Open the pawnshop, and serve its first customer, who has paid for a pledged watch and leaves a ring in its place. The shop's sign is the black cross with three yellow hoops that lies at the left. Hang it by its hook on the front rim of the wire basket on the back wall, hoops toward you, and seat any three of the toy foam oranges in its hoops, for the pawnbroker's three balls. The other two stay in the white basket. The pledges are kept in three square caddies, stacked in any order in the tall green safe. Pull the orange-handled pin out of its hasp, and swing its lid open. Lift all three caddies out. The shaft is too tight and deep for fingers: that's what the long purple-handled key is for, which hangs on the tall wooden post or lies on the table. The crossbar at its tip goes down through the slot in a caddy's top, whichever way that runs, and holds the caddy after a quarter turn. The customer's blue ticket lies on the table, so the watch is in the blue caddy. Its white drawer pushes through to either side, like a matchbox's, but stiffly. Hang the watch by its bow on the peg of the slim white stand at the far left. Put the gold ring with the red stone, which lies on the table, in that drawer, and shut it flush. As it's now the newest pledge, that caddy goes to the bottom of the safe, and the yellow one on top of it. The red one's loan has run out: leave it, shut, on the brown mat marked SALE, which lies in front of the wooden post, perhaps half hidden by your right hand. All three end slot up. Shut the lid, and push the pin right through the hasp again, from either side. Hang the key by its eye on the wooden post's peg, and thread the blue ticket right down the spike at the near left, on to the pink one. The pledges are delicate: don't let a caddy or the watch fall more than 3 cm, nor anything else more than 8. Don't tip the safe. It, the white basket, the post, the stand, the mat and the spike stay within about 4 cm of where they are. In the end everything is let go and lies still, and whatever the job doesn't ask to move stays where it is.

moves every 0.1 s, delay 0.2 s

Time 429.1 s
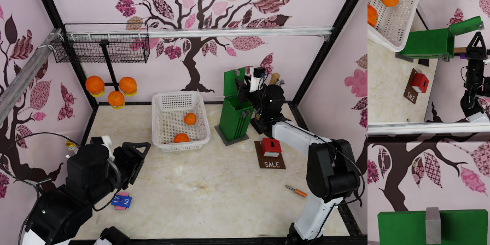C549 R556632431464492593593501536043 L471623335547542578538411525061

R497504514
R498505513
R498506513
R498505513
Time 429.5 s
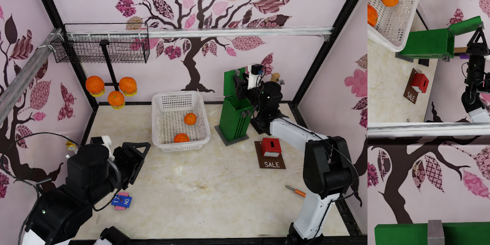C549 R555632433464491593593501537043 L471623335547542578538411525061

R498506513
R499507510
R499507507
R500507505
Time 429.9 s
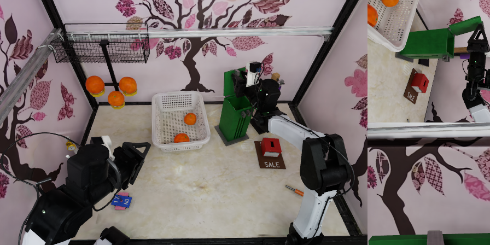C549 R554631436464491593593501537043 L471623335547542578538411525061

R500506504
R501505505
R501505505
R501505504
R501504502
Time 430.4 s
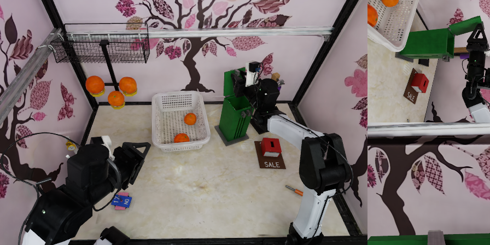C549 R554632437464492593593501536043 L471623335547542578538411525061

R501502501
hold
hold
R500500500500500499495
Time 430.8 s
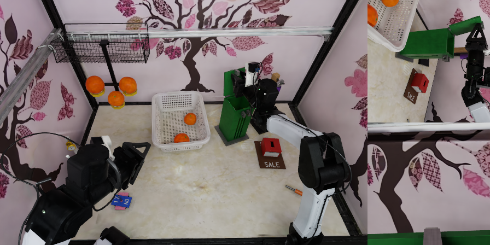C549 R554633437465493593594501535043 L471623335547542578538411525061

R500500500500500499495
R500500500500500499494
R500499500501500499494
R500499500501500500494
R500499500501500500494
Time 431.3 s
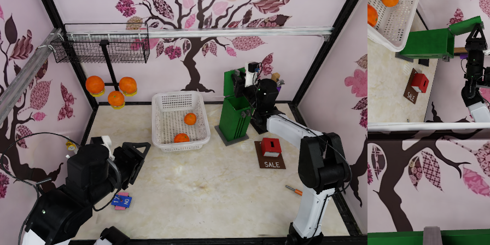C549 R554633437465493593594501535034 L471623335547542578538411525061

R500499500501500500494
R500499500501500500494
R500499500501500500494
R500499500501500500494
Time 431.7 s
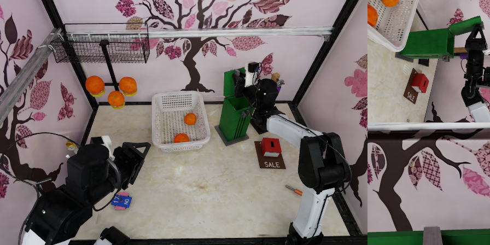C549 R554633437465494593594501535026 L471623335547542578538411525061

R500498500501500500494
R500498499500500500494
R500498499500500500494
R500499500500500500494
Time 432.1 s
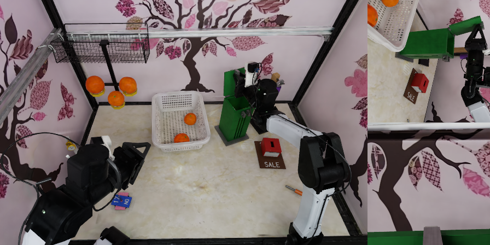C549 R554633437465493593594500535017 L471623335547542578538411525061

R500499500500500500494
R500499500500500500495
R500499499500500500495
R500499499500500500495
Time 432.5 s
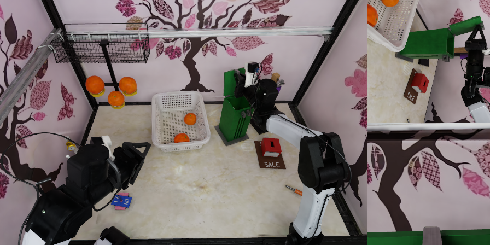C549 R554633437465493593594500535011 L471623335547542578538411525061

R500499499500500500495
R503498492502500501507
R507497484503500501500
R511498476505500502500
